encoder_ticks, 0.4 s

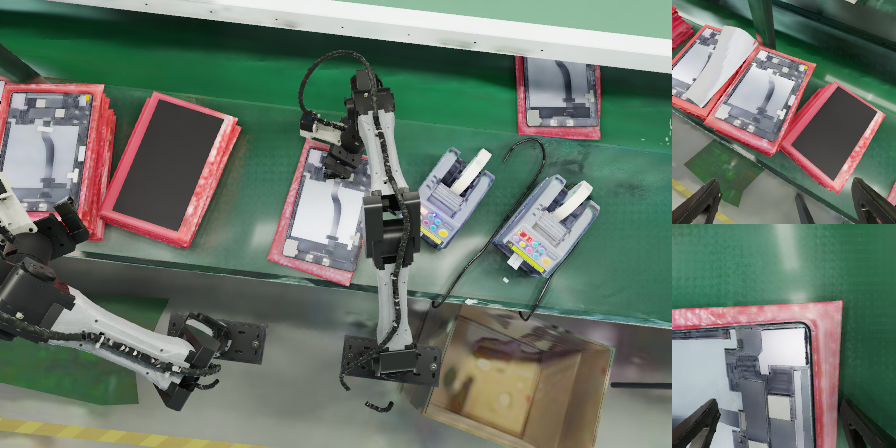R joints 13 141 121 -78 -26 -65, 418 -13 28, -22 40 -89, 94 -17 -31, 88. L joints 67 77 112 -86 26 28, 172 406 384, 62 35 -71, 50 -87 0, 93. Camera 74 -61 1219, 17 2 -99, 12 -99 0
2201,3655,3429,1165,1749,1311,88,2813,2923,3321,1064,2341,2367,93

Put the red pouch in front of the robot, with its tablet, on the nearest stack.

2207,3545,3233,1234,1741,1335,88,2813,2923,3321,1064,2341,2367,93
